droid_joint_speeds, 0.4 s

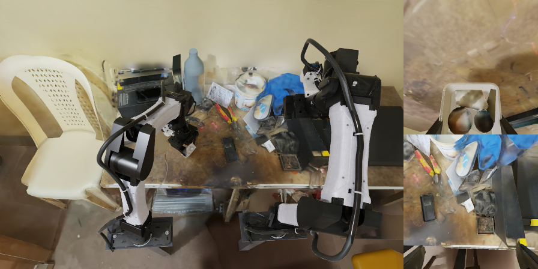R joints -14 77 99 -85 -5 -11, 269 -282 309, 47 -2 -88, -3 -100 1, 92. L joints -23 111 83 -67 15 -74, 292 61 65, -18 -19 -97, 78 -62 -2, 50. Camera -127 27 845, 53 -2 -85, -5 -100 0

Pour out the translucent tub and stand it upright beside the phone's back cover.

[0.00, 0.00, 0.00, 0.00, 0.00, 0.00, 0.00, 0.21, 0.01, -0.28, 0.30, 0.55, -0.22, 0.51]
